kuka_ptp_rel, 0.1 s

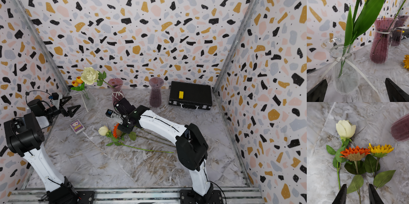R joints 51 113 97 -42 -1 -22, 324 82 161, 33 41 -85, 92 -36 19, 34. L joints 29 124 72 32 72 19, 501 406 143, 73 -68 -9, -68 -73 0, 97. Camera -132 -60 888, 65 -2 -76, -1 -100 2

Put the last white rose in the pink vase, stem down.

R: PTP_REL {A1 0.50, A2 2.63, A3 2.22, A4 -3.42, A5 -0.28, A6 -0.08}
R: GRIP(34.5)
L: GRIP(98.3)
